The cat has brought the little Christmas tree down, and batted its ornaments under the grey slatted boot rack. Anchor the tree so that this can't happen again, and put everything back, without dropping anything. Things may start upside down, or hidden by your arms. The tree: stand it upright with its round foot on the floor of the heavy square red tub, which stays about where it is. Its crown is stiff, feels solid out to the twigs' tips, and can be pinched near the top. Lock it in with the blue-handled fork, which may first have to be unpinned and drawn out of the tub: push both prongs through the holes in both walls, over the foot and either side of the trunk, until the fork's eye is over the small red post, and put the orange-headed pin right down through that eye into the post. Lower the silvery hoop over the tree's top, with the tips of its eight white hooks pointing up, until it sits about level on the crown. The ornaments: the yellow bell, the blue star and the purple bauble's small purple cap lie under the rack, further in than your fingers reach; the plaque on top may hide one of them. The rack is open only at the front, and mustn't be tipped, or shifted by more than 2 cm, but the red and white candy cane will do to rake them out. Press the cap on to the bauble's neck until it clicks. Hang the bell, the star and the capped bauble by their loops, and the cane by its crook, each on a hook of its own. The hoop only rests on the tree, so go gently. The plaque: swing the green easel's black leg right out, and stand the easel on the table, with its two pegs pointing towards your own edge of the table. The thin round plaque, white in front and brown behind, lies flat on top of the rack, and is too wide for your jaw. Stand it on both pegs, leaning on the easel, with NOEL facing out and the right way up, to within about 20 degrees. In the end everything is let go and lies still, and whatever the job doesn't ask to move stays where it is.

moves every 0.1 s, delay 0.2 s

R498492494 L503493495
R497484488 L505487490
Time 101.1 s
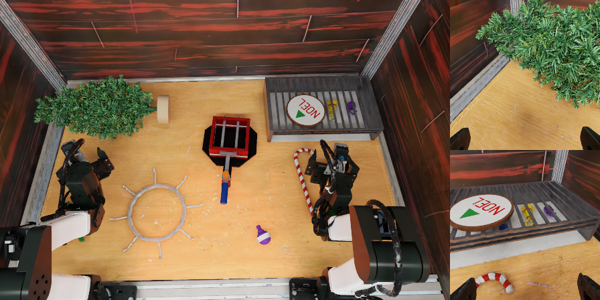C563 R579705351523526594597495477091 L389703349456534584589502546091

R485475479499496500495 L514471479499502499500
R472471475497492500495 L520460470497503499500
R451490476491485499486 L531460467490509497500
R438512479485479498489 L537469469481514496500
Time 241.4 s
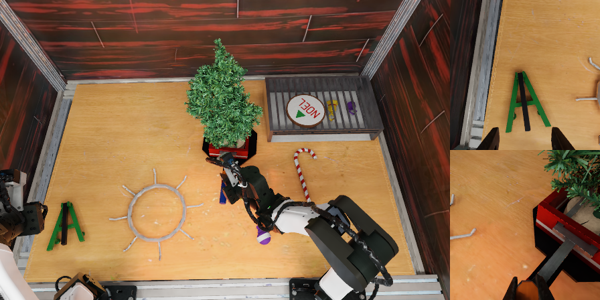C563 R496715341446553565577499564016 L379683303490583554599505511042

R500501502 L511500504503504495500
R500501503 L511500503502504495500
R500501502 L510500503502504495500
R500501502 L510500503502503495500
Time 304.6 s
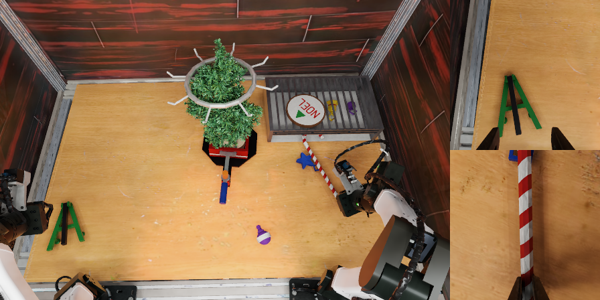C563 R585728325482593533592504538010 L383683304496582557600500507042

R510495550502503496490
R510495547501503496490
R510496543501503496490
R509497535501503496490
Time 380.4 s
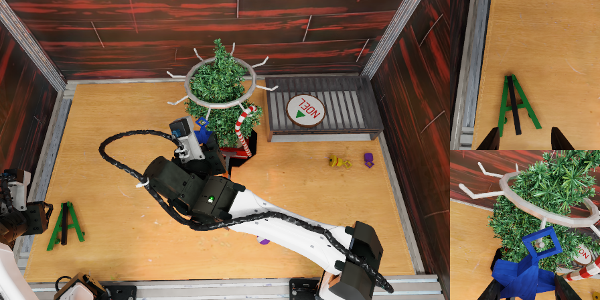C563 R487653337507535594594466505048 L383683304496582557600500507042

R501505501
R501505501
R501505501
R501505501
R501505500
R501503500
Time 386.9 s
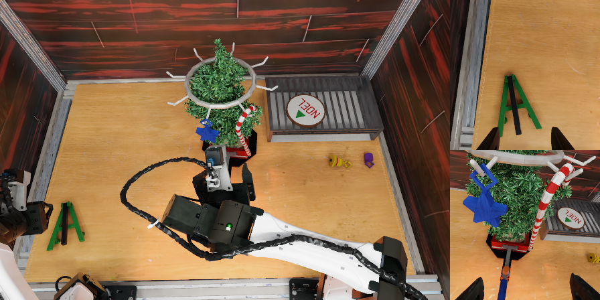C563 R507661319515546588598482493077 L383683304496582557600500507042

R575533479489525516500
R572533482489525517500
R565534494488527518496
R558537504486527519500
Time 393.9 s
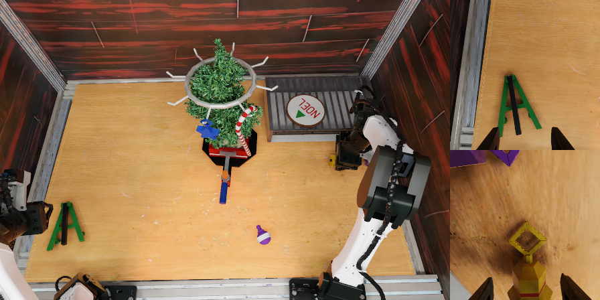C563 R589729352491599504483502402060 L383683304496582557600500507042

R501506497
R501506497
R501505497
R501504498
R501502499
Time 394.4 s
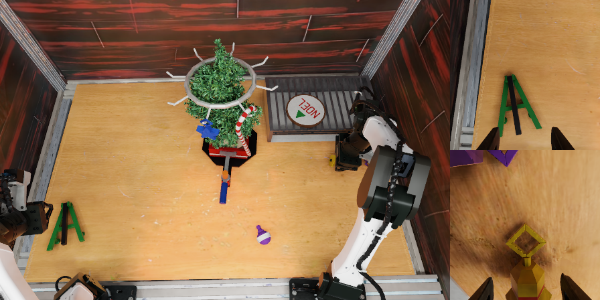C563 R589729351490599504484502401060 L383683304496582557600500507042

hold
hold
hold
R500500500499500500460
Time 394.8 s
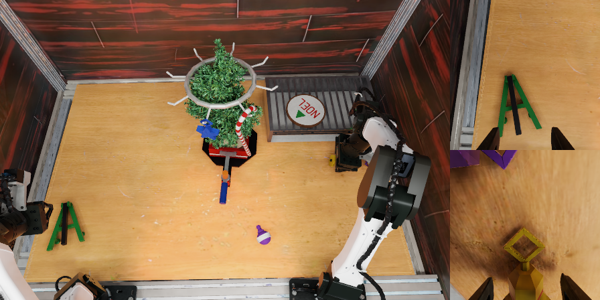C563 R589730351490599504484502401060 L383683304496582557600500507042

R500500500499500500460
R501500500499500500460
R501499500500500500471
R501499500500500500472
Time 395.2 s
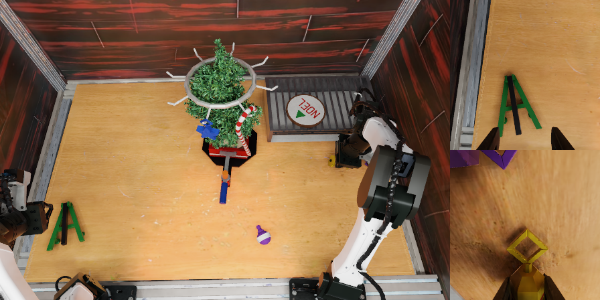C563 R589730351490599504484502401029 L383683304496582557600500507042

R500499500500500500472
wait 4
R500492500
R501484499
R500466499
R500449500501499499490
R496439503507495497490
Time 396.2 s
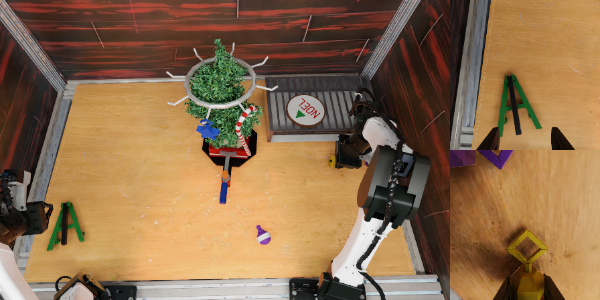C563 R589730350490599502484501401029 L383683304496582557600500507042

R492435501512490495490
R485440498518483491490
R481448498523478488490
R476458500526474486490
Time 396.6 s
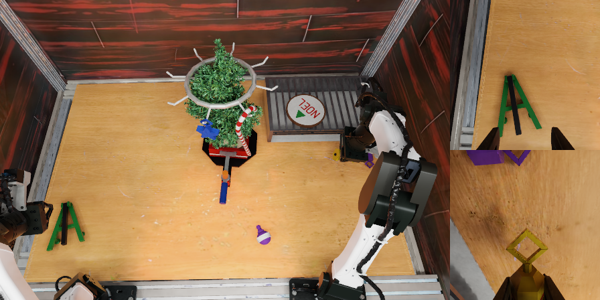C563 R589714351493599510491509401029 L383683304496582557600500507042

R478460508530472485490
R481459515533471484490
R482456518535470484490
R482454519536470483490
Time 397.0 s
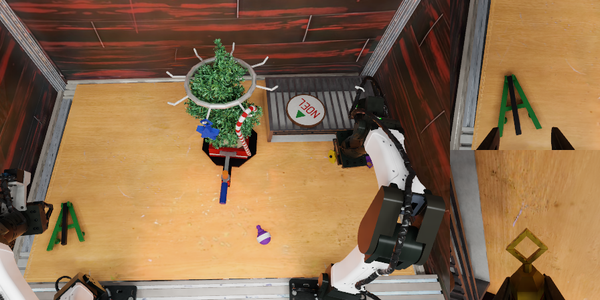C563 R582707346497597526515526405029 L383683304496582557600500507042

R480452520537470484490
R477450519538469484490
R475448520538468485490
R473446519539468485490
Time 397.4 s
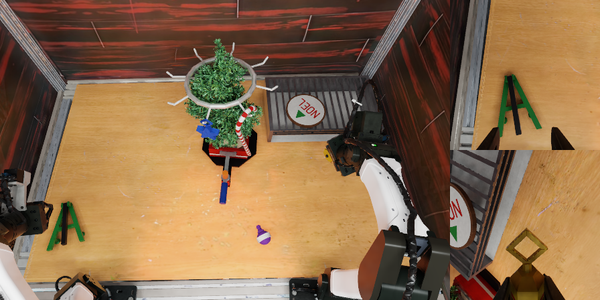C563 R577700347498586551544546423029 L383683304496582557600500507042

R472444518539467485490
R470443516540467485490
R469441515540466485490
R469440513541466485490
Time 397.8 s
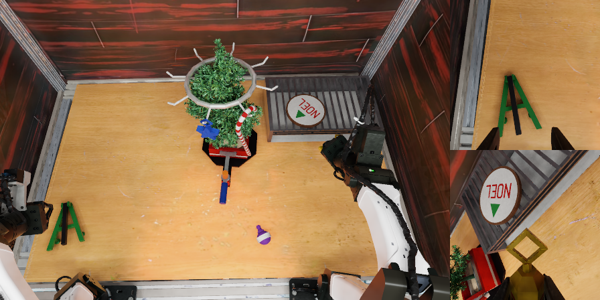C563 R571692348490570571569557454029 L383683304496582557600500507042

R469438512541466484490
R469438511542466484490
R470436511542466484490
R471436512543466484490
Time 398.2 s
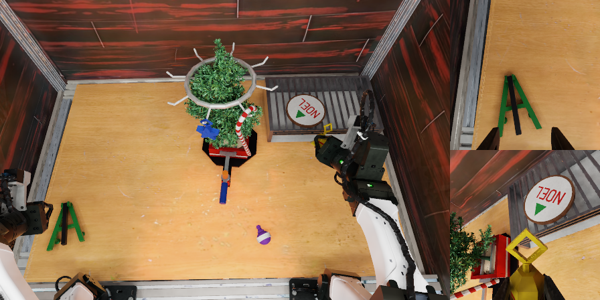C563 R563683351472550582583555494029 L383683304496582557600500507042

R471437513542466484490
R471440514541465484490
R472436515542465484490
R473432515543467485490
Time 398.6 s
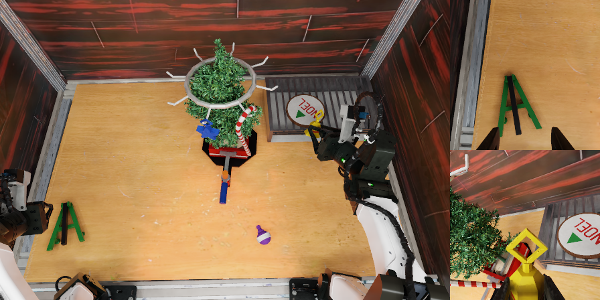C563 R557673356452529583584542534029 L383683304496582557600500507042

R472434512542469485490
R471445506535475488490
R470454503529480490490
R472465500522486493490
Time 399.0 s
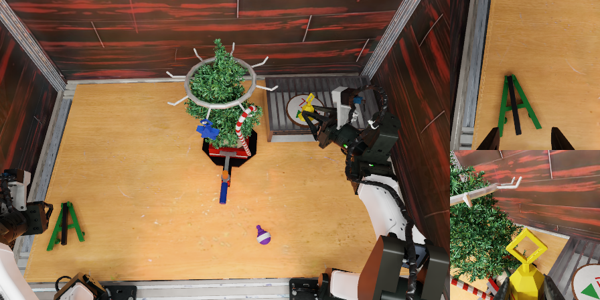C563 R551662363432513572573519565029 L383683304496582557600500507042

R472471499517490496490
R477476499513494497490
R481477500511496498490
R486478501510497498490
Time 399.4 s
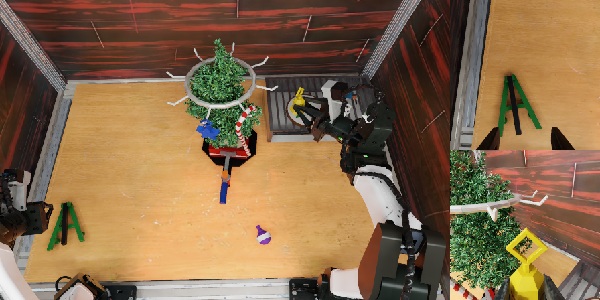C563 R543658364424507564565506576029 L383683304496582557600500507042

R489479502509498499490
R492478502509499499490
R493478502509499499490
R494477501509499499490
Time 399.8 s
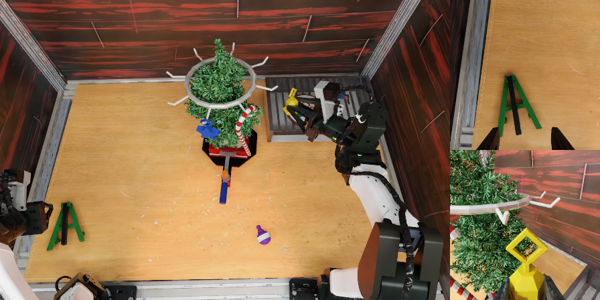C563 R540658364423507563563505577029 L383683304496582557600500507042

R495477501509499499490
R495477500509499499490
R495477500509499499490
R495477500509498499490
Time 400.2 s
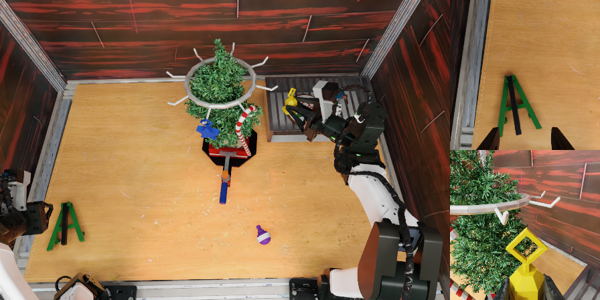C563 R540658365423507563564505577029 L383683304496582557600500507042

R495477500509498499490
R495477499509498500490
R495477499509498500490
R495478499509498500490
R495478499508498500490
R495479499508498500490
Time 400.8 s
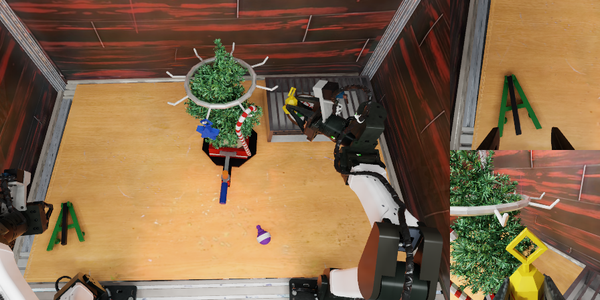C563 R540658365423506564564504577029 L383683304496582557600500507042

R495480499508498500490
R495480499508498500490
R495480499507498500490
R495480499507498500490
R495480499507498500490
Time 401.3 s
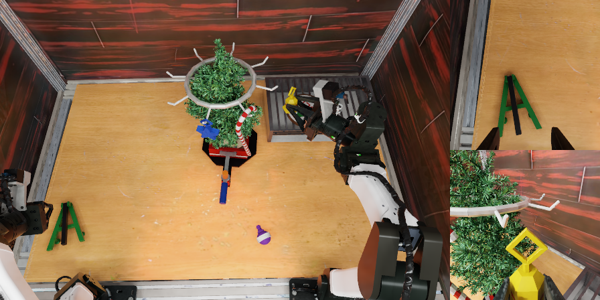C563 R540657365423506564564503577029 L383683304496582557600500507042

R495480499507498500490
R495480499507498500490
R495480499507498500490
R495481499507498500490
R496486498505499500490
R498491498
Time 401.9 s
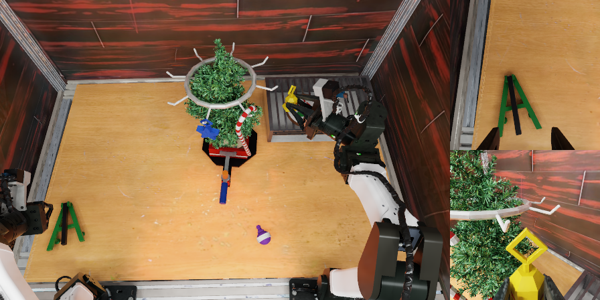C563 R539655365423504563563500577029 L383683304496582557600500507042

R499494498
R499495498
R499495498
R497495499
R495495499500499499490
R491494500499499498490
R488495502498500497490
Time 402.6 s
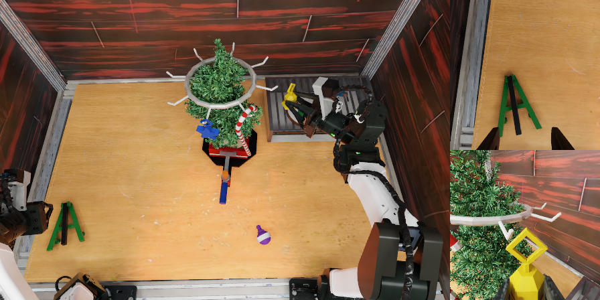C563 R538654365422503563563499578029 L383683304496582557600500507042

R489498502497500497490
R491501502497501497490
R496502502497502498490
R498502501498502498490
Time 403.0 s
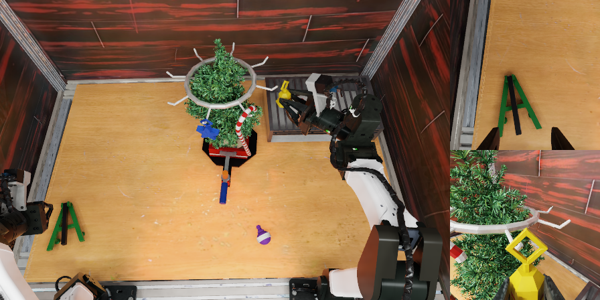C563 R534652366421505561561499579029 L383683304496582557600500507042

hold
hold
R501498500
R500497500
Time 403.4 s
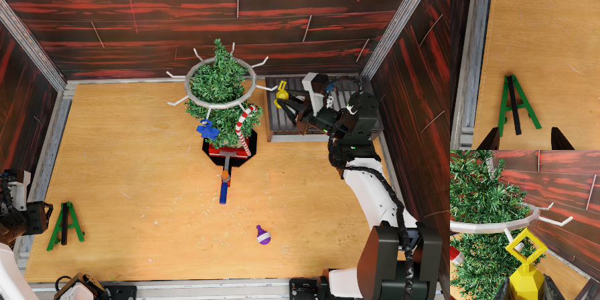C563 R533653366422508562562500578029 L383683304496582557600500507042

R500497499
R500498499
R500498499
R500498499
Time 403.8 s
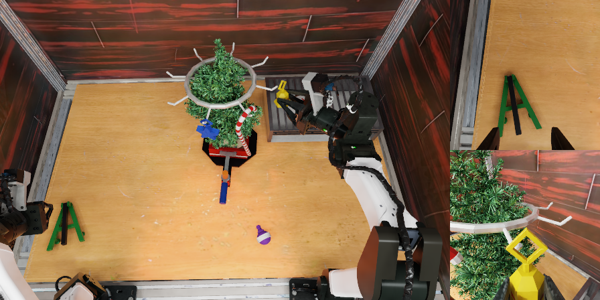C563 R533653367422508562562500578029 L383683304496582557600500507042

R500498499
R500498499
R500498499
R500497499
R500497499
R500497499
R500497498
R500498499
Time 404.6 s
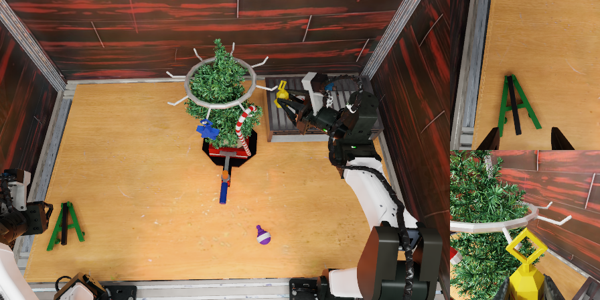C563 R533653367422508562562500578029 L383683304496582557600500507042

R500497499
R500497499
R500497499
R500497499
R500498499
R500498499
R500498498
R500498499
R500498499
R499498499
R498499499
R496499499
R494500499
R494502500
R495504500
R496505501
R497506501
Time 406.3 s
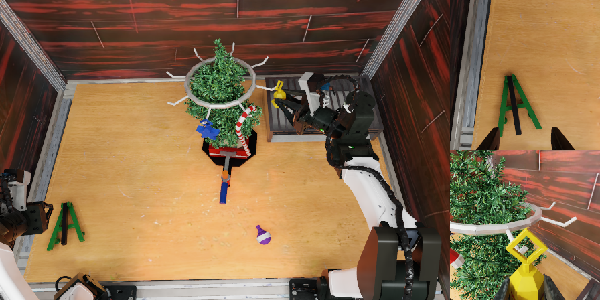C563 R532653367422509562562499578029 L383683304496582557600500507042

R497508501
R497509501
R497510500
R498511500
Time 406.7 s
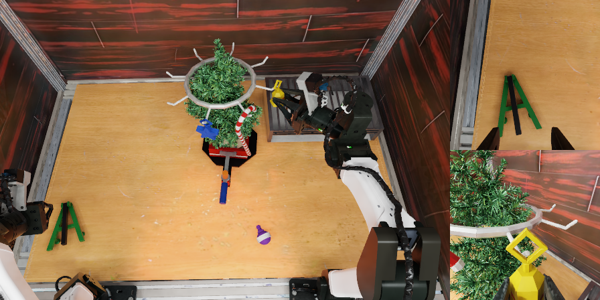C563 R531652367422508562562498578029 L383683304496582557600500507042

R499512500
R499512500
R499512500
R499513500
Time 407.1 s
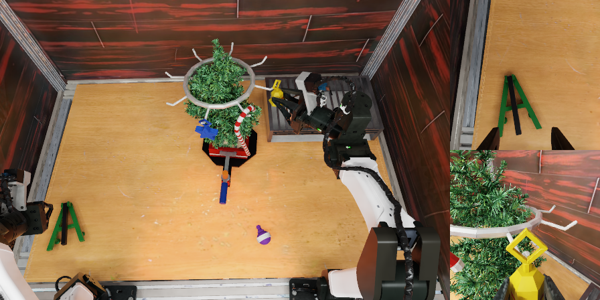C563 R530652367422507562562497578029 L383683304496582557600500507042

R499512500
R499512500
R499513500
R499513500
R499513500
R499513500
R499513500
R499511500
R500507501
R500504501
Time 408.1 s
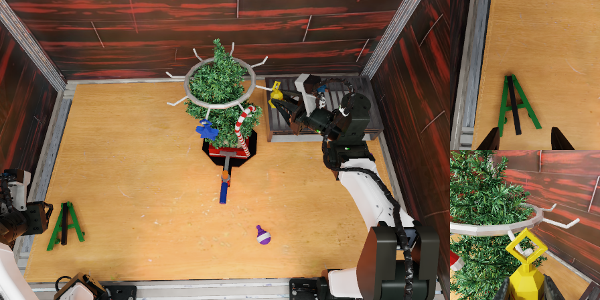C563 R530654367422507563563498578029 L383683304496582557600500507042

R500502500
R500503500
R500503500
R501503500
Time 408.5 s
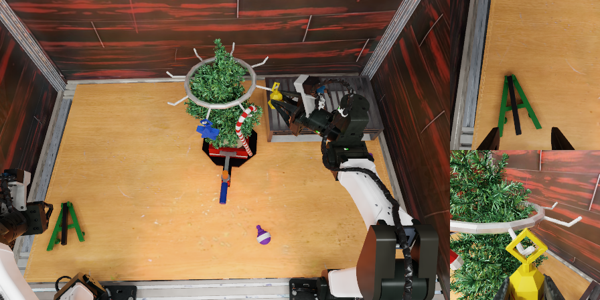C563 R530654367422508562562498578029 L383683304496582557600500507042

R501503500
R501503500
R501503500
R501503500
R501503500
R501503501
R501502501
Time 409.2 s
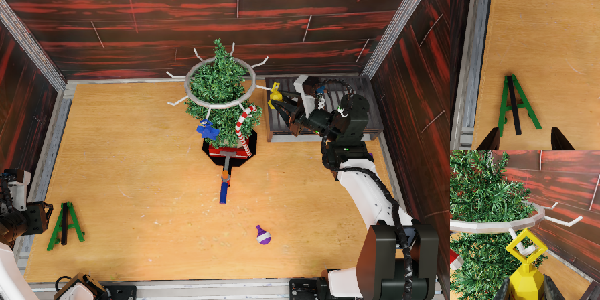C563 R530655367422508562562498578029 L383683304496582557600500507042

hold
hold
hold
hold
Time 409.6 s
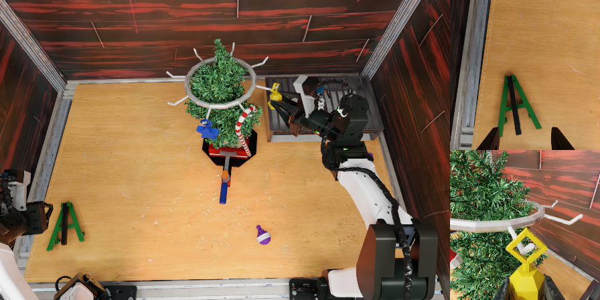C563 R530655367422508562562498578029 L383683304496582557600500507042

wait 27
R499501500
R498502500
R497504501
R496506501
R495508500
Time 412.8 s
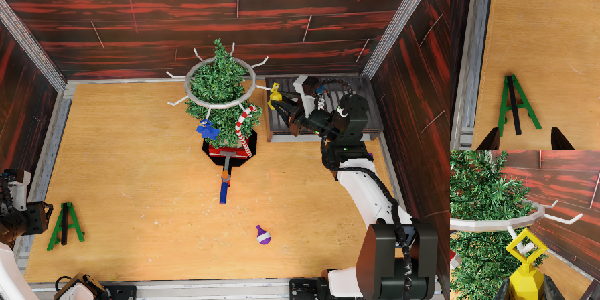C563 R530655367422508562562499578029 L383683304496582557600500507042

R495509499
R496508499
R497506500
R497505500
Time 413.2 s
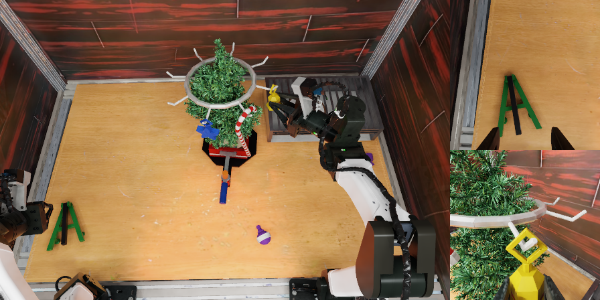C563 R529657367422508562562498578029 L383683304496582557600500507042

R497505499
R498504499
R498504499
R498504499 L510500499
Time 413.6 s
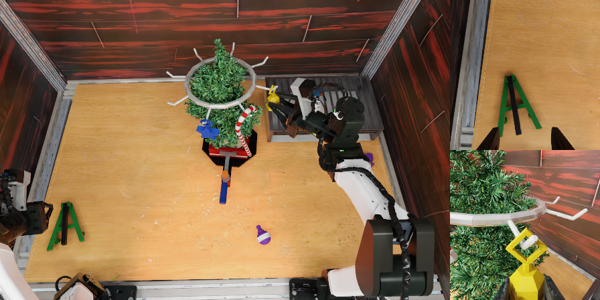C563 R529658367422508562562498578029 L383683304496582557600500507042

R498504499 L520501498500499500500
R498504499499499500530 L543502495499497500500
R498504499499499500530 L559504491498494499500
R498503499499499500525 L567505487498491498500
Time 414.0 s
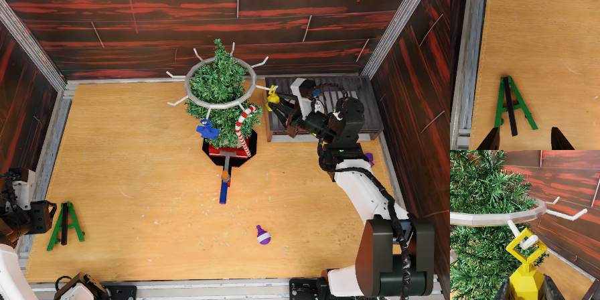C563 R529658367422508563563498578032 L389683305498582557600501503042

R498503499 L562507485496485497500
R503502495 L555509486495479498500
R508502491 L549509488496474499500
R518501482 L545505493499470501500
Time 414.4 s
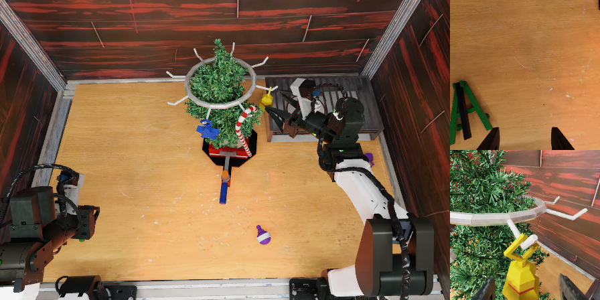C563 R529658367422508562563498578057 L417682302507582557599498490042

R527497474 L546498498503469501500
R538494469500503499500 L549493502506471500500
R541497468498505498500 L553492502507474498500
R550510472493512497500 L556493502507478498500
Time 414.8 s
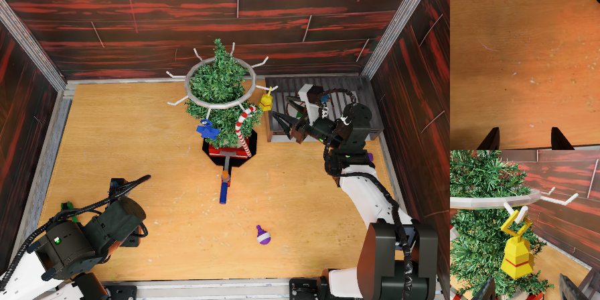C563 R535660364424509564564500577057 L440687297501588548600500497042

R557523477488518495500 L558493502507482498500
R563533481484523495500 L560496503506485498508
R565536482482526494500 L561499504505487499508
R567538482481527494500 L561505504504489500513
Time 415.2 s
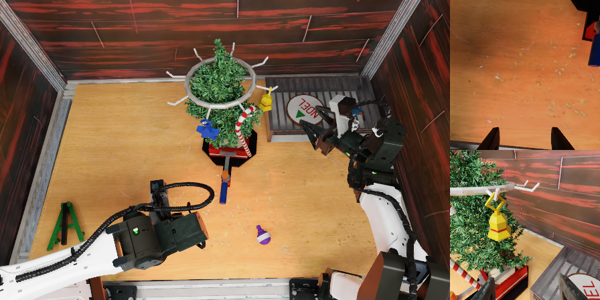C563 R553661357435514575576502565057 L464688296495588548599499511043

R568539482481528494500 L562509503503490501508
R569539481481528494500 L560516501503491502513
R568539480481528494500 L559520499503492502509
R568538480481528493500 L554524497503493503510
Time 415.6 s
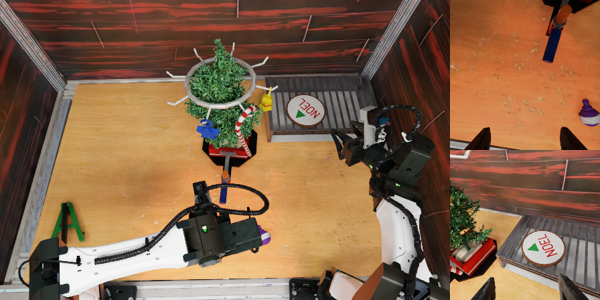C563 R577671353461530587592507539057 L489691296494588547598496519059

R569537481482528493500 L550526495502494504505
R566539486483526494500 L541526495502494505500
R563538490485525494500 L533525494502494505500
R549539501489518494500 L521522494502495506500
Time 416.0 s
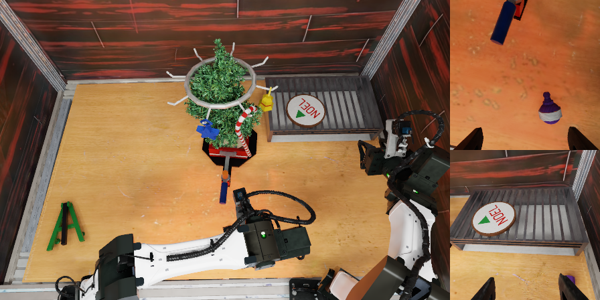C563 R602685347493549587600506504057 L514701294494588547597493525070

R538538510493513494500 L514519495502496506500
R525535518498508494500 L506515496502497507500
R517533522501505494500 L501513497501497507500
R510527521503502495500 L495509498501498507500
